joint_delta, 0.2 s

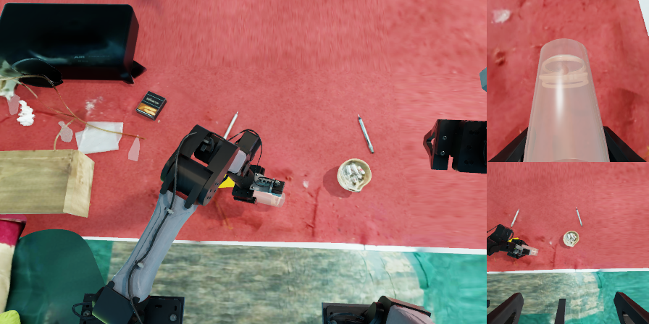R joints -14 76 99 -83 -6 -11, 276 -297 618, 50 -1 -86, -2 -100 -1, 92. L joints -28 163 93 -15 25 75, 343 -10 56, -14 -40 -91, -96 27 3, 64. Camera 50 21 1105, 35 1 -94, 4 -100 0

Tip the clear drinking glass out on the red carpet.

L504497498510520507476
